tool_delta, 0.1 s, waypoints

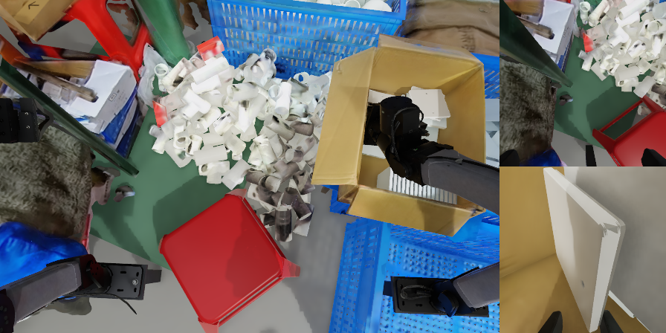R 286 722 380, -4 61 79, -13 79 -61, 30. L -410 483 249, 2 87 50, 100 -1 -3, 92. Camera 794, -2 95 31, 100 2 0

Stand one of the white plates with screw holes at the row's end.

R500500500501499500499 L500500500
